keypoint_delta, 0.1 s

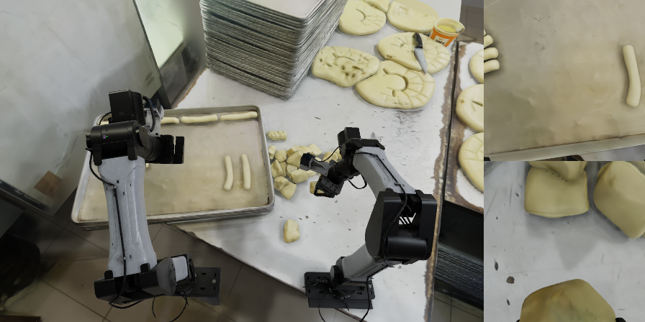R 249 800 380, -28 96 4, 49 11 86, 56. L -213 576 378, 3 88 48, 100 -1 -3, 95. Camera 894, -1 86 52, 100 1 0

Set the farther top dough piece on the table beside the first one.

R472503428544520530542493521 L500500500
